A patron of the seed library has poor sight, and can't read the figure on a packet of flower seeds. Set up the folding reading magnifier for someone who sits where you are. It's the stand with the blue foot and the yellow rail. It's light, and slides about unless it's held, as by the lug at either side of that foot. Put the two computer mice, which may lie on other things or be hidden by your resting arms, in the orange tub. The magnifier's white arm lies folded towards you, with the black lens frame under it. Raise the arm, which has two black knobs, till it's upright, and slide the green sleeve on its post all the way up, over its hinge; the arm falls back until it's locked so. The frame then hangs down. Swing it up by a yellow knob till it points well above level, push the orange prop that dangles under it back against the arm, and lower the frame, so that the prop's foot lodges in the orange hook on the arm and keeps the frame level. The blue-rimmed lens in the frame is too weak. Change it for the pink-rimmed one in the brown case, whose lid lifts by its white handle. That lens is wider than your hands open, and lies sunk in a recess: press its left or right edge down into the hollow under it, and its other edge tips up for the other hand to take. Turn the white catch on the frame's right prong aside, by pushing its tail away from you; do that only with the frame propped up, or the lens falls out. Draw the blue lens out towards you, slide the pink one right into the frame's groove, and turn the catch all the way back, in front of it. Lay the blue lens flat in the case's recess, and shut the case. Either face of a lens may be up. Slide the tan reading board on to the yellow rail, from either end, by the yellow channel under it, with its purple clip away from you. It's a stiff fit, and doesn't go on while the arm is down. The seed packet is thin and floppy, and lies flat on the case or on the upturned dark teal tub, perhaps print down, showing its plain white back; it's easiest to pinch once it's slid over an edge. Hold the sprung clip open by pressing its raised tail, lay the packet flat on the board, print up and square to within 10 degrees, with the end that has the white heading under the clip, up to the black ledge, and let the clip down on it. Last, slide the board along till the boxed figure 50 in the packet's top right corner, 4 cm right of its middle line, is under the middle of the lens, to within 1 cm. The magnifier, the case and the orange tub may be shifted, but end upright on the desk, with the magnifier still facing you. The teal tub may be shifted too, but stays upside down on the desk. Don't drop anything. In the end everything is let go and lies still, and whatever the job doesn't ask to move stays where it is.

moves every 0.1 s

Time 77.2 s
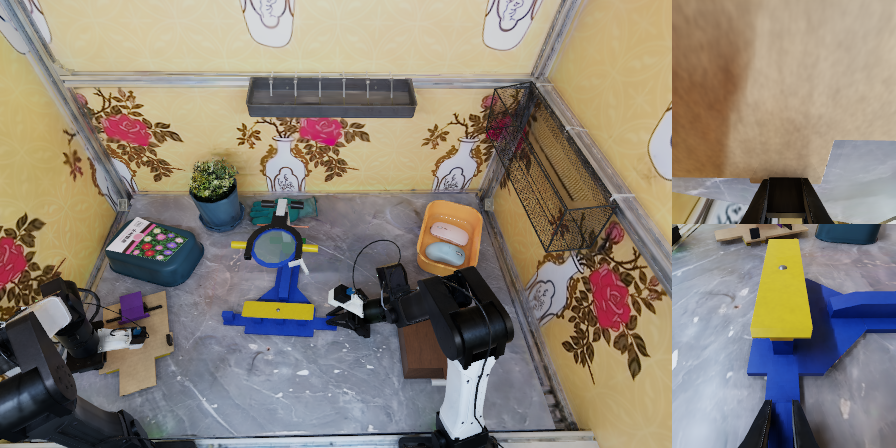C550 R498724359410544503504500600014 L368727334485599498534503406022

L522501497499496496490
L521501497499497495490
L520501496499497495490
L521501496499497495490
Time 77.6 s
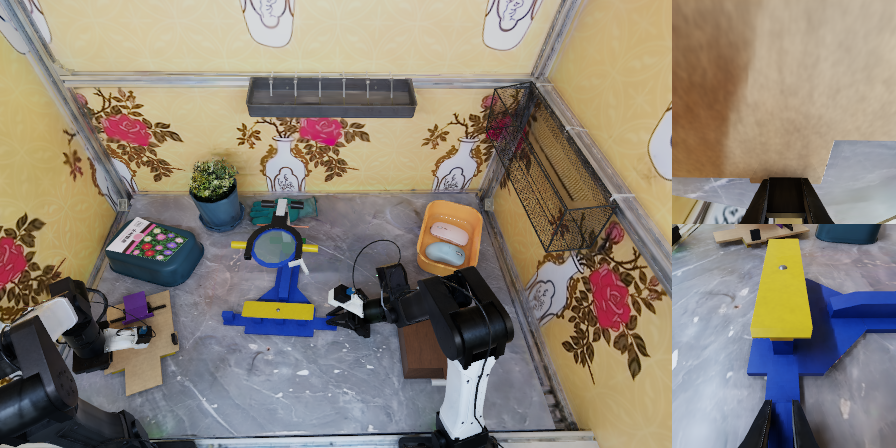C550 R498724359410544503504500600014 L371726334484599498535504407022

L519501496498497495490
L516501497498498495490
L513501497499498495490
L512501497499498495514
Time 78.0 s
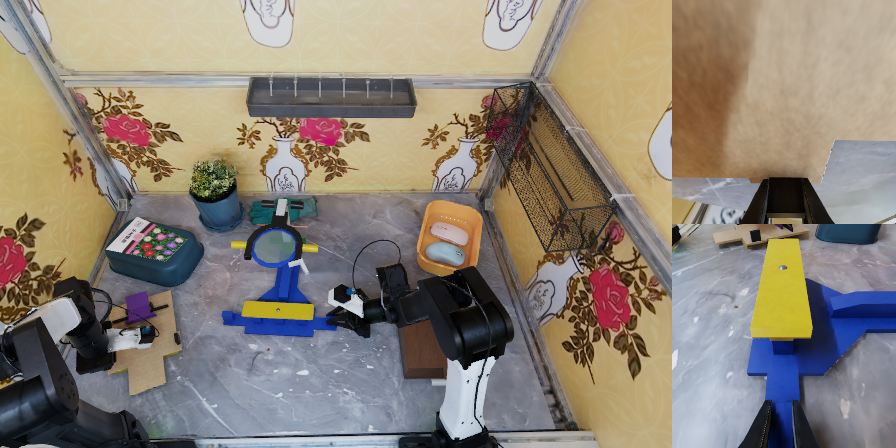C550 R498724359410544503504500600014 L373727334485599498536504407023

L512501497499499495513
L511501497499499495510
L511501496498499495500
L511501496498499495500
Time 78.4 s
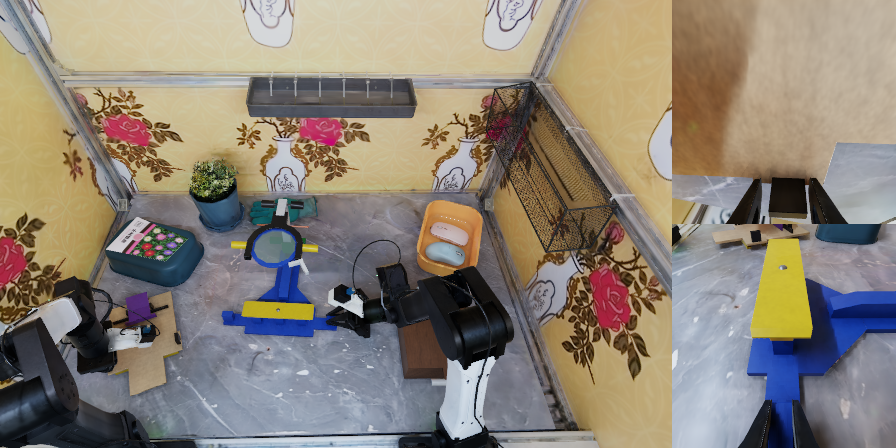C550 R498724359410544503504500600014 L374727334486599498537504407033

L509501496498500496500
L506501498501500490500
L504501499505500484500
L502501501508501479500
